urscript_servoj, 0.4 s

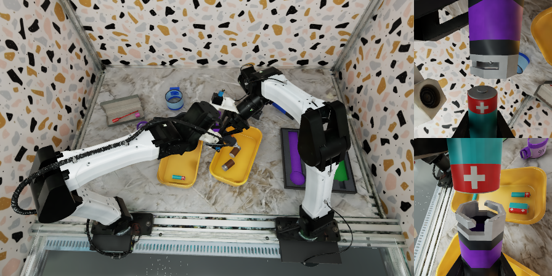R joints 26 116 96 -72 -52 -62, 286 -21 160, -36 70 -62, 91 11 -39, 35. L joints -56 82 65 -28 -41 98, 305 58 235, 85 -7 -53, -35 68 -64, 26. Camera -136 0 842, 50 3 -87, 3 -100 -2
servoj([0.4470, 2.0238, 1.6769, -1.2574, -0.9040, -1.0861]) # right
rq_move(161) # right
servoj([-0.9759, 1.4311, 1.1332, -0.4864, -0.7220, 1.7073]) # left
rq_move(186) # left

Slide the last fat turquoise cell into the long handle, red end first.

rq_move(197) # right
servoj([-1.0000, 1.4654, 1.1153, -0.4791, -0.7380, 1.6664]) # left
rq_move(223) # left
